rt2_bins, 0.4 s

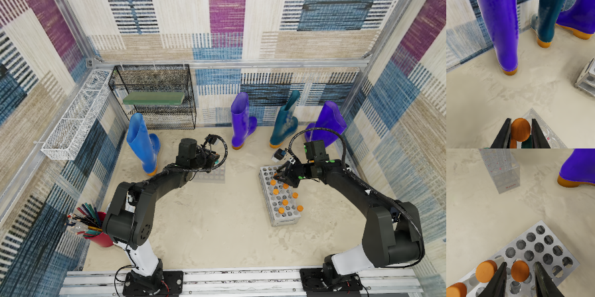R 349 -161 138, 36 61 -71, 86 -50 0, 31. L 447 89 142, 63 -61 -48, -70 -72 0, 20. Camera -114 60 889, 62 0 -78, -2 -100 -1

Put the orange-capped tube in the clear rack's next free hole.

0 128 128 128 128 128 128 187 127 128 128 129 127 130 144
